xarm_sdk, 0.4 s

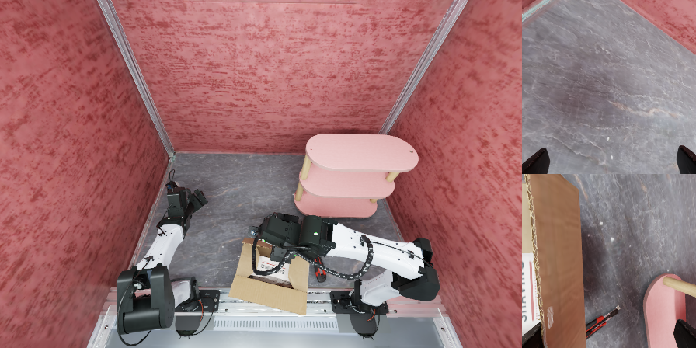R 154 -3 230, 47 19 -86, 88 -18 44, 95. L 351 347 129, 79 7 -61, 39 -83 40, 96. Camera -128 61 899, 63 0 -78, 1 -100 1
right.set_servo_cartesian([154.4, -3.4, 229.9, 152.7, -14.7, 86.1])
right.set_gripper_position(844)
left.set_servo_cartesian([351.1, 346.7, 129.0, 146.8, -42.7, 49.2])
left.set_gripper_position(850)

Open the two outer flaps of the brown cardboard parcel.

right.set_servo_cartesian([152.1, -4.6, 228.3, 153.6, -14.4, 86.7])
left.set_servo_cartesian([351.1, 346.8, 129.1, 146.8, -42.7, 49.2])
